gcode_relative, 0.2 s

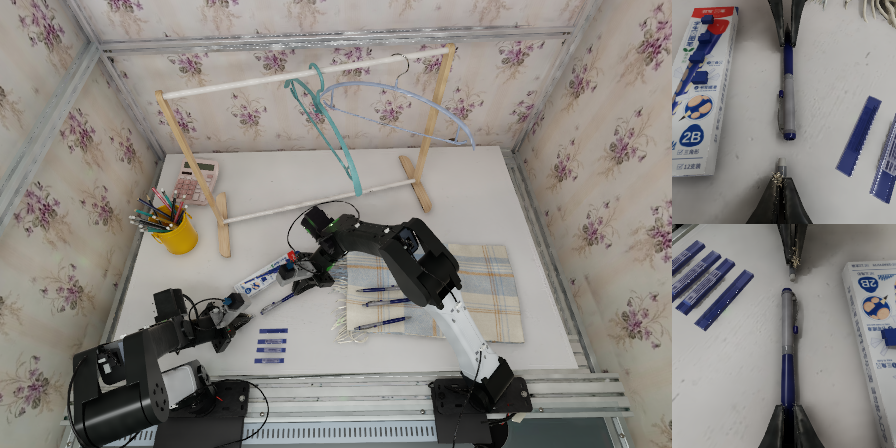R 257 110 14, -41 62 -67, 84 54 -1, 8. L 182 236 14, 43 -65 -63, -84 -54 -1, 5. Camera -129 -7 923, 54 1 -84, -1 -100 -2

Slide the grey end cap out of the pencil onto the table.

T1 G91 G1 X-0.4 Y0.0 Z0.0 A0.0 B0.0 C0.0 S0.0
T2 G91 G1 X0.0 Y-0.3 Z0.4 A0.0 B0.0 C0.0 S0.0
